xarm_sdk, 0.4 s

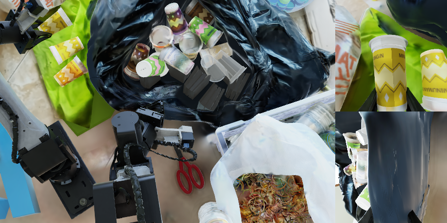R 259 216 101, 68 46 -58, -41 -41 -81, 34. L 121 587 61, 72 2 -70, -1 -100 -3, 37. Camera 147 2 1049, 13 20 -97, 84 -54 0
right.set_servo_cartesian([258.8, 215.9, 100.9, -125.3, -4.8, -52.3])
right.set_gripper_position(310)
left.set_servo_cartesian([121.0, 587.0, 60.5, -177.8, -45.6, -1.9])
left.set_gripper_position(338)

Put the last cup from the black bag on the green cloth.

right.set_servo_cartesian([258.9, 216.0, 101.2, -125.2, -4.7, -52.3])
right.set_gripper_position(282)
left.set_servo_cartesian([128.3, 583.7, 44.3, -181.1, -48.8, 1.1])
left.set_gripper_position(332)
